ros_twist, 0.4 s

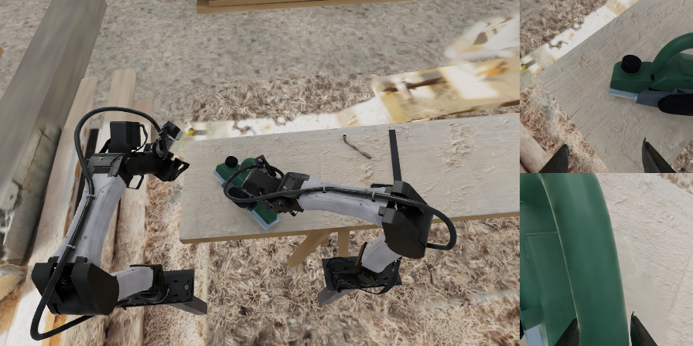R 251 -61 128, 59 -1 -80, 32 -92 24, 38. L 314 216 227, 49 -46 -74, -66 -75 3, 57. Camera -152 -4 932, 50 -2 -87, -7 -100 -2

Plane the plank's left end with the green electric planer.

right_twist: {linear: {x: 0.061, y: -0.053, z: -0.007}, angular: {x: 0.44, y: 0.56, z: -0.04}}
right_gripper: {position: 0.028}
left_twist: {linear: {x: -0.007, y: 0.020, z: 0.021}, angular: {x: -0.01, y: 0.01, z: 0.04}}
left_gripper: {position: 0.058}
